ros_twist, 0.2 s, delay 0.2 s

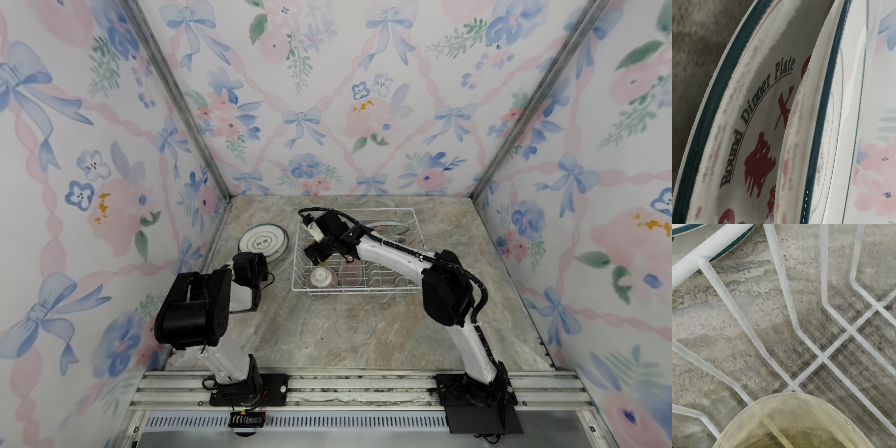R 407 138 98, 42 46 -78, 74 -67 0, 93. L 401 353 44, 88 12 -47, 46 7 88, 5. Camera -49 75 796, 62 0 -78, 0 -100 0

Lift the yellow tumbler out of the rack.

right_twist: {linear: {x: -0.005, y: -0.005, z: -0.010}, angular: {x: -0.03, y: 0.02, z: 0.01}}
right_gripper: {position: 0.094}
left_twist: {linear: {x: -0.002, y: 0.001, z: 0.002}, angular: {x: 0.00, y: 0.00, z: 0.00}}
left_gripper: {position: 0.000}
